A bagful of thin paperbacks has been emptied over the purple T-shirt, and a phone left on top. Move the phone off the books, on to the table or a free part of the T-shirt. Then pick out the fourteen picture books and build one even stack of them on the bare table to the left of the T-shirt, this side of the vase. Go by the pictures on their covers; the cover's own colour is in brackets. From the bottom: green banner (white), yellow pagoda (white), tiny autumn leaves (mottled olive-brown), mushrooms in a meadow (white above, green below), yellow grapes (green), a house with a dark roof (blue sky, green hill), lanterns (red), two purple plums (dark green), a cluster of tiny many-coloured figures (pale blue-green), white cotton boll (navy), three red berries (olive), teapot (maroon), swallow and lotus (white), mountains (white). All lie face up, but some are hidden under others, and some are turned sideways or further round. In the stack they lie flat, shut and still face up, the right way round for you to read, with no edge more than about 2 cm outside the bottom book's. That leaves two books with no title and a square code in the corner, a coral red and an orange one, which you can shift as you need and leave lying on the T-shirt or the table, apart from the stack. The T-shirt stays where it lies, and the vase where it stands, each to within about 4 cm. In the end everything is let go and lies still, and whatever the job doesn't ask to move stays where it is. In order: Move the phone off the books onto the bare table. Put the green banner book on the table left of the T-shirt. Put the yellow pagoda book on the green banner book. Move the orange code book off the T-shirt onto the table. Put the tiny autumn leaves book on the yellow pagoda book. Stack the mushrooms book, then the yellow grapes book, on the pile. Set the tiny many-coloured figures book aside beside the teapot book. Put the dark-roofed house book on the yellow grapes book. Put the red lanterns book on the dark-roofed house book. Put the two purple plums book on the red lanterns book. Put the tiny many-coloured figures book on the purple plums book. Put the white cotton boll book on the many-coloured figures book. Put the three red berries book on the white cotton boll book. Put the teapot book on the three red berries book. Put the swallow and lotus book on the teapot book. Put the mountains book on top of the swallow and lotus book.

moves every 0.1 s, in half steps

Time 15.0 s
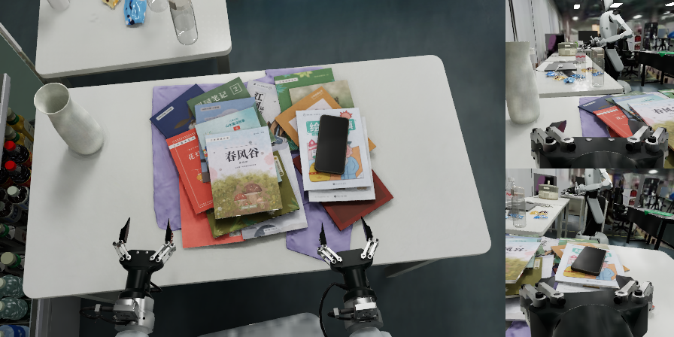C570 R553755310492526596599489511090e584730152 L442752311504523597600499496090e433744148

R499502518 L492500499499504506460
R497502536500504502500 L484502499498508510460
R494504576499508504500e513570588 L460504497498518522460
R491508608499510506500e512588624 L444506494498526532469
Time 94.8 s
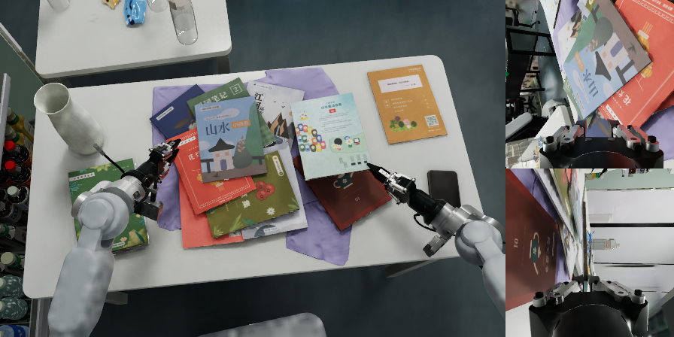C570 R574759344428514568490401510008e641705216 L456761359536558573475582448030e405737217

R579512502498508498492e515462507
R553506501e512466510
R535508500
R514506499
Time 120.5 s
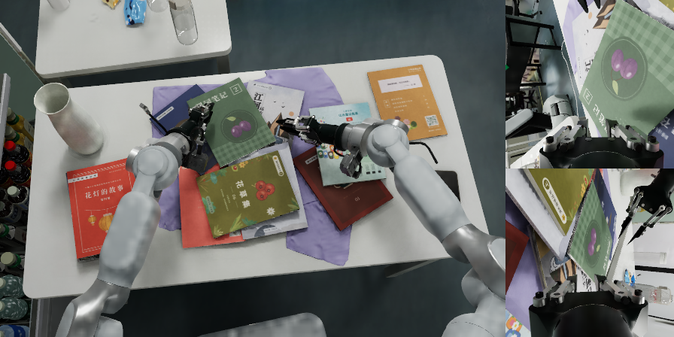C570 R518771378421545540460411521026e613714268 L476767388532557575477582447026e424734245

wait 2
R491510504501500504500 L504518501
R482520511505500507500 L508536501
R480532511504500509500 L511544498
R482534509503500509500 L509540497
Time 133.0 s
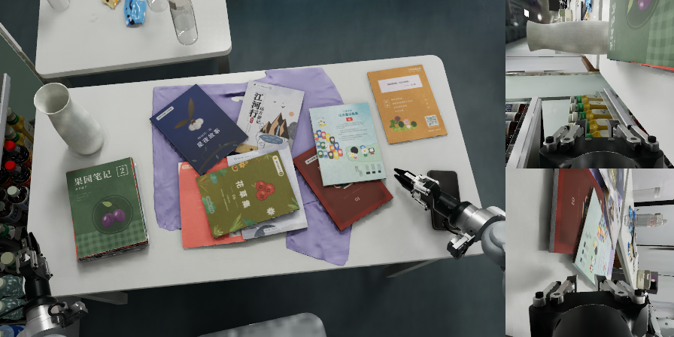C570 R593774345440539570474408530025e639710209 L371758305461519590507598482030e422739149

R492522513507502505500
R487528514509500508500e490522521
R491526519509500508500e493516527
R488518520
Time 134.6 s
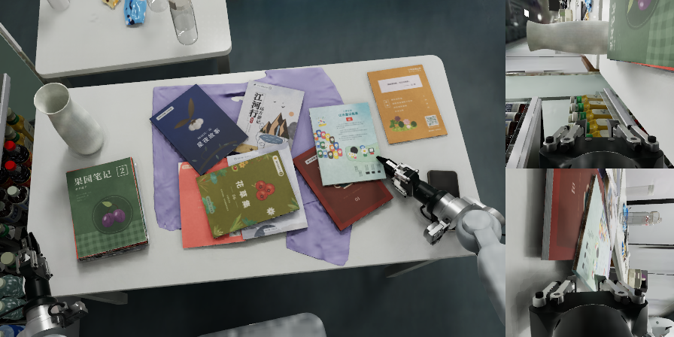C570 R584780356439533572478406525025e636715221 L371758305461519590507598482030e422739149

R492496509
R495496503502500502474e503492507
R496496501500500502474e505492505
R500500502500500500484
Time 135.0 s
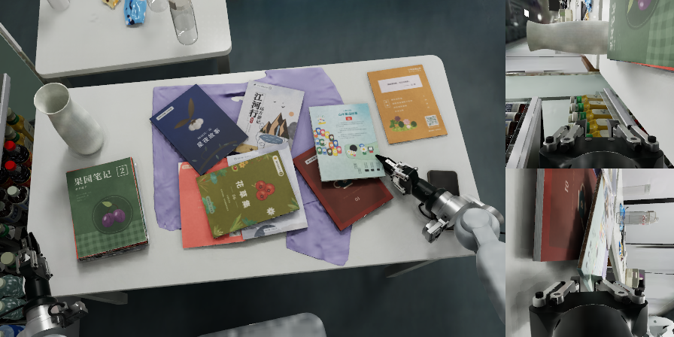C570 R583779357438531572480405524016e636715222 L371758305461519590507598482030e422739149

R498506498498500498485
R498506498498500498485
R500504498498500500485
R500506498
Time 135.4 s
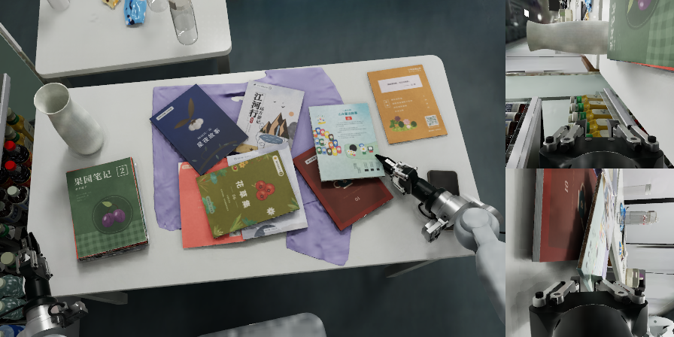C570 R583779357439532572479405524016e636715222 L371758305461519590507598482030e422739149

R500506498
R500506498
R500504498
R500504498
R500504498
R500504498
R500504498
R500498498504500503490
R500490498505500505490
R500470500512500510490
R498450502519500516490
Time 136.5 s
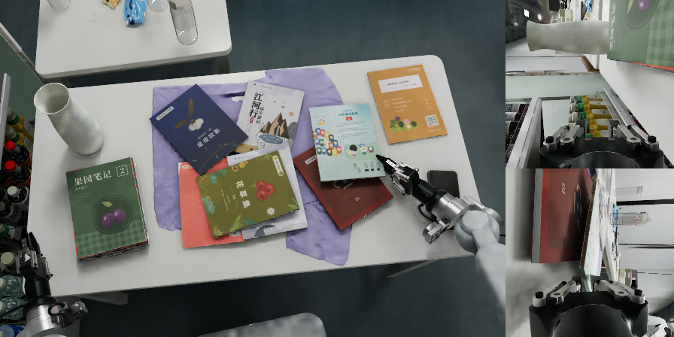C570 R583776357437525574484403519012e636716222 L371758305461519590507598482030e422739149

R502444502521500518487
R502442502523500518490e500500502
R462426495516500513492e516476493
R421412486507498505492
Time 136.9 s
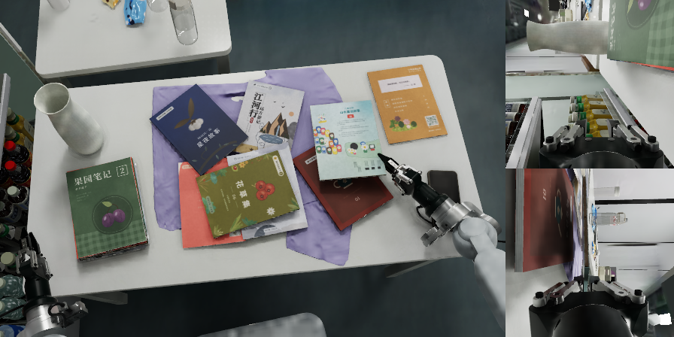C570 R580768355436514576491401511008e636715220 L371758305461519590507598482030e422739149

R381414474507494505492
R371438470507494505492
R368458466505494505492
R368460468505494505492
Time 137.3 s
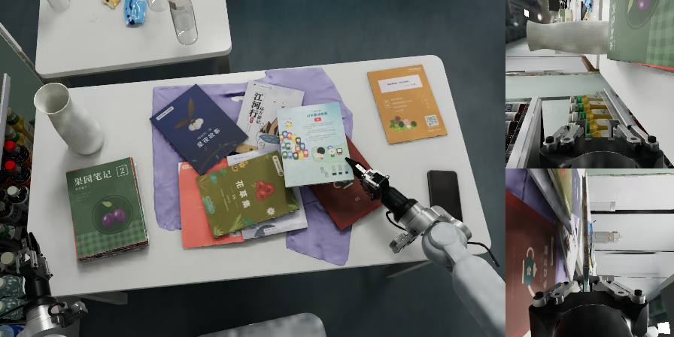C570 R556762349434514574490401510008e636715217 L371758305461519590507598482030e422739149

R368460468505494507492
R367458470505494507492
R369456470507494505492
R371454470507494505492
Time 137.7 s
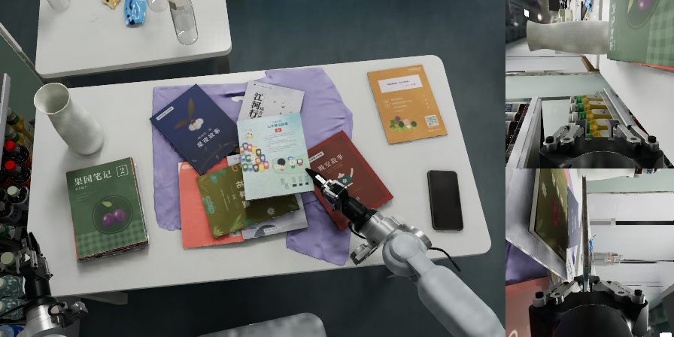C570 R534761342432514572490401510008e632722217 L371758305461519590507598482030e422739149

R371456470507496507492
R371456470507496507492e448560505
R372462469505494507492
R375462471505496507492
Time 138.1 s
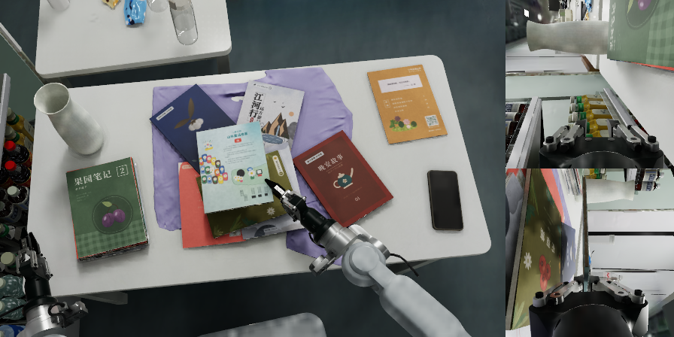C570 R506760334430514570490401510008e621735218 L371758305461519590507598482030e422739149

R377464474505496505492
R375464471505496507492
R377464472507496507492
R375466469505496507492
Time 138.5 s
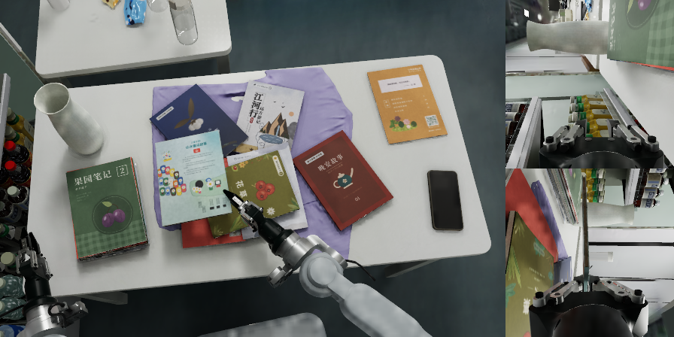C570 R480759327428513568490401509008e607745222 L371758305461519590507598482030e422739149

R381472474503496505492
R381474474505496505492
R381474474505496505492
R381478472503496505492
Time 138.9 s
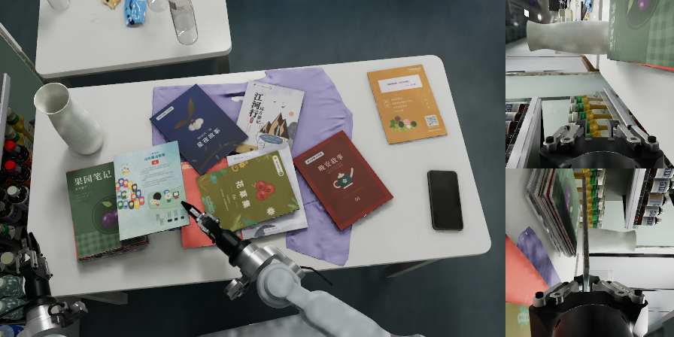C570 R456759320425513565490401508008e590753225 L371758305461519590507598482030e422739149

R386476477503498505492
R392478478503498505492
R411478484503498505492
R431480489503498505492e453500536
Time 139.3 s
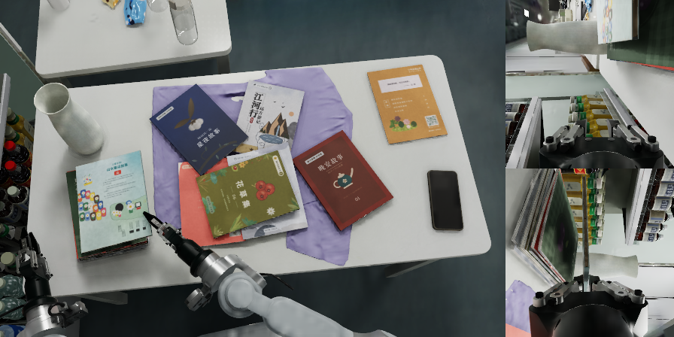C570 R435759314424513564490401508008e574756228 L371758305461519590507598482030e422739149

R456480498e476496540
R471476501505500505492
R487476506505502505492
R497476508503502505492
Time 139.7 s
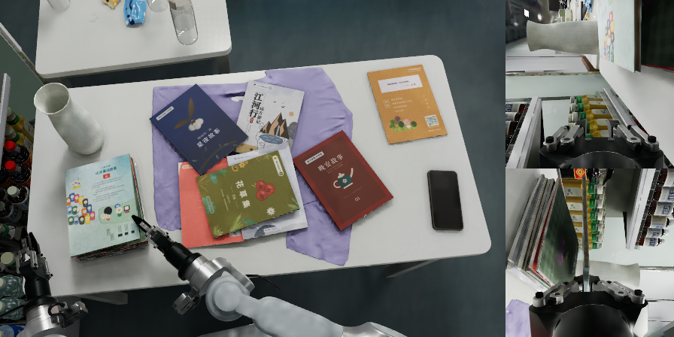C570 R430759313424513563490401508008e571756232 L371758305461519590507598482030e422739149

R502474511
R502472511503500505492
R502472511503500505492
R502472511505502505492
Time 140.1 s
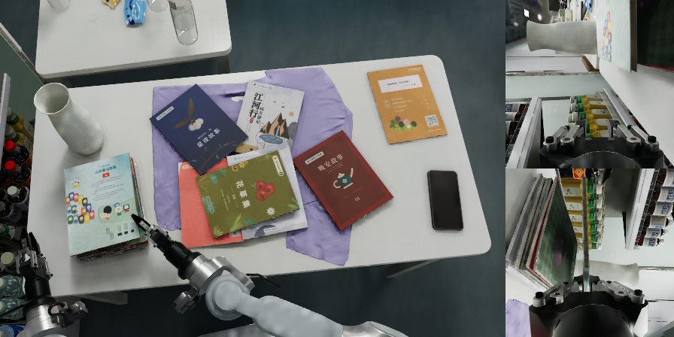C570 R430758313424512564491401507008e571756233 L371758305461519590507598482030e422739149

R503480507
R501488504
R500492502
R500496502
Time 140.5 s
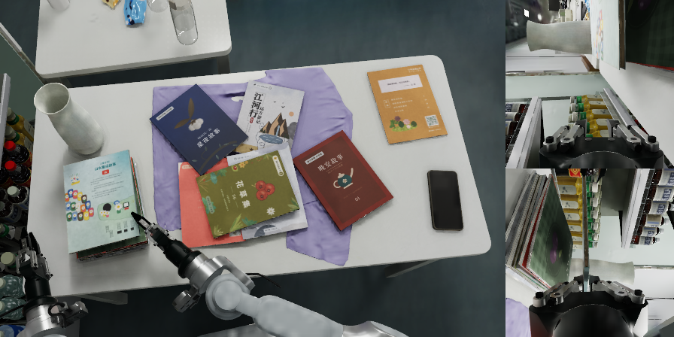C570 R430757314424510564492401506008e571756233 L371758305461519590507598482030e422739149

hold
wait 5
R500506500
R500510500
R500526502498498500492
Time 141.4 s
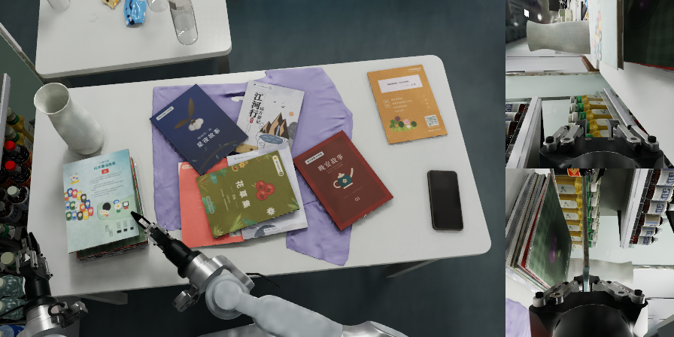C570 R430757314424509564492400506008e571756233 L371758305461519590507598482030e422739149

R498536502498496500492e511494520
R498546502498496500492e512492525
R500546502500496498492
R498536500492496488519
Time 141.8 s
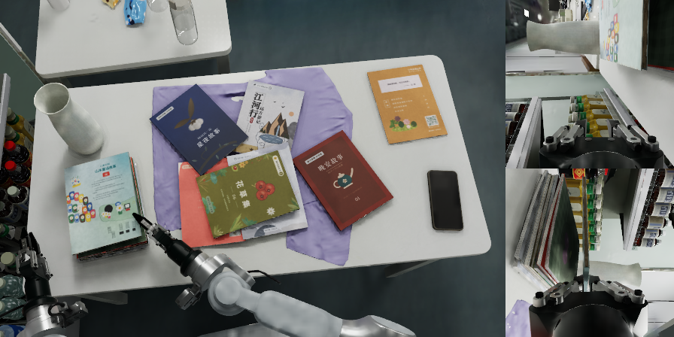C570 R429764315422511562491401507009e572755237 L371758305461519590507598482030e422739149

R498524500484498479519
R498504500483498481514
R496500497485498481500e496484546
R496504499486500479500e491482551 L515494507500494500500
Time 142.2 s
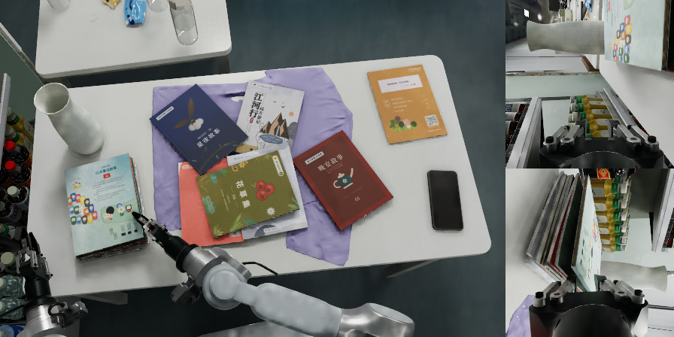C570 R429767316425528560478404518025e571753242 L371758305461519590507598482030e422739149

R496502499486498479500 L530488514498490500500
R524500492490498490500 L575490534494480497500
R553494489 L600494545492470497500
R574490507497498495500 L633496561495478493500
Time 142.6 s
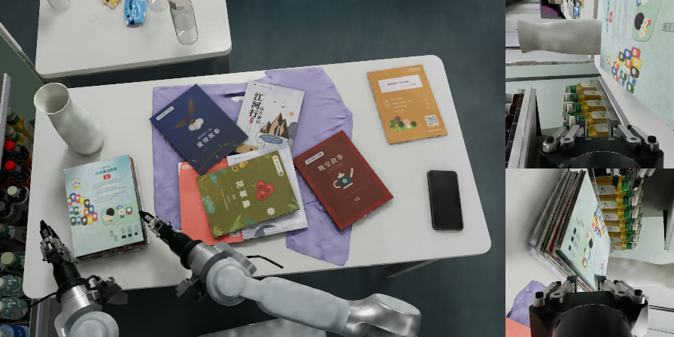C570 R436765316427539557470408524025e576750248 L384757310444525579511597477030e429748159

R573472521497496495500 L633500563496482491500e590566600
R581474559499494496500 L633502563494494491500e600556587
R587500581496492491500 L631506560494504489500
R594510598496496489500 L620504556493518493500
